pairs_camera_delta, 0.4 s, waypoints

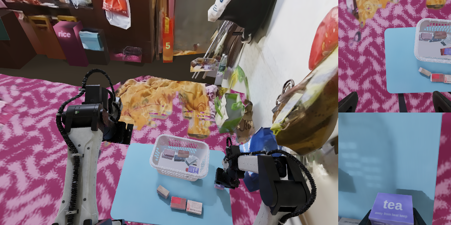R 251 350 888, -19 63 75, 95 31 -2, 44. L -187 80 641, 3 29 96, 99 11 -7, 94. Camera 934, 3 -68 -73

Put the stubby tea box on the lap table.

R: position x=-2 y=+6 z=-3 rotation rx=-0.1 ry=-0.7 rz=+0.4 grip=-2 | L: position x=+0 y=+0 z=+0 grip=+1
